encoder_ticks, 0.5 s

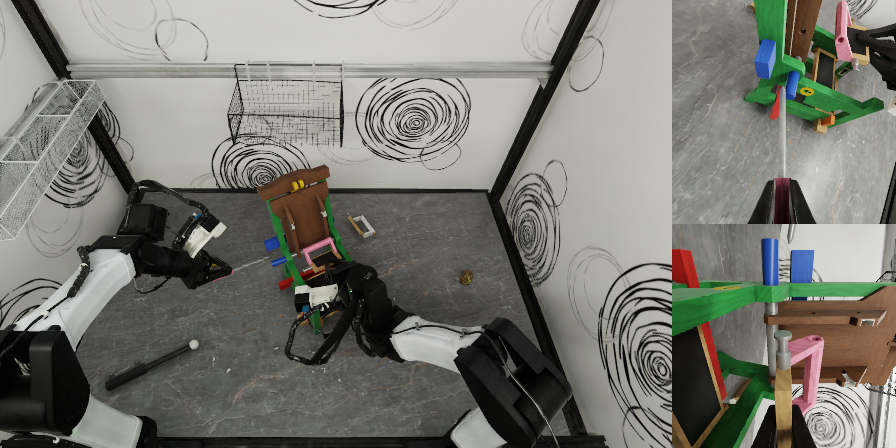R joints 39 89 37 35 10 -88, 362 -48 170, 85 46 -27, 23 14 96, 8. L joints -2 88 67 -45 44 29, 339 181 182, 28 -71 -65, -71 -61 35, 12. Camera -125 -53 897, 64 -1 -77, -1 -100 1
2487,3056,2471,2448,2165,1049,8,2021,3054,2809,1542,2546,2381,12

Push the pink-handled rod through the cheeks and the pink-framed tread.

2483,3066,2487,2449,2163,1062,0,2027,3095,2778,1693,2664,2450,0
